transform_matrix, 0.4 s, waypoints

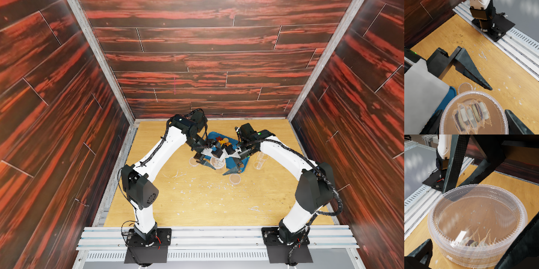R 249 -21 226, -30 86 -41, 92 38 11, 90. L 239 -4 275, -30 -70 -65, -77 58 -26, 66. Camera -112 56 881, 64 1 -77, -1 -100 -1
right matrix: -0.253 0.920 -0.300 0.249 0.345 0.375 0.861 -0.021 0.904 0.114 -0.412 0.226; gripper: 0.090
left matrix: -0.558 -0.773 -0.302 0.239 -0.423 0.579 -0.697 -0.004 0.713 -0.261 -0.650 0.275; gripper: 0.066

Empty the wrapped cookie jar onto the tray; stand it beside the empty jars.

right matrix: -0.273 0.918 -0.287 0.253 0.337 0.371 0.865 -0.015 0.901 0.140 -0.411 0.225; gripper: 0.050
left matrix: -0.559 -0.772 -0.301 0.239 -0.422 0.578 -0.698 -0.004 0.713 -0.263 -0.649 0.275; gripper: 0.026
